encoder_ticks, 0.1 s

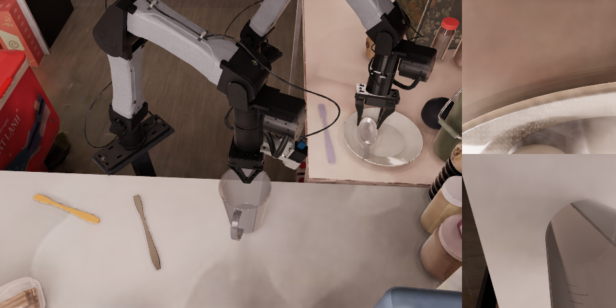R joints 18 105 85 -69 6 -18, 333 -129 108, 6 -8 -99, 58 -81 10, 46. L joints 9 118 83 -48 19 -111, 410 232 28, 17 -30 -94, 87 49 0, 46. Camera 670 -468 777, -47 41 -79, 70 71 -4
2254,3238,3021,1261,2111,1847,46,2155,3389,2989,1504,2260,781,46

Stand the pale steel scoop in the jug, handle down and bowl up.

2262,3230,3119,1154,2122,1863,46,2151,3354,3048,1416,2255,789,1
